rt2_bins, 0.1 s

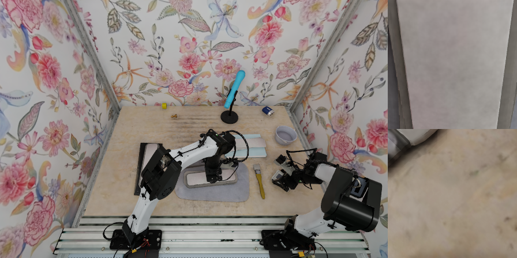R 266 -343 22, 39 41 -83, 70 -71 -3, 81. L 266 -6 67, -1 2 -100, -99 -12 1, 90. Camera -124 67 863, 64 1 -77, 0 -100 -1

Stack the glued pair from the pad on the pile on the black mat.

0 127 129 143 128 128 125 27 128 128 128 128 128 128 0
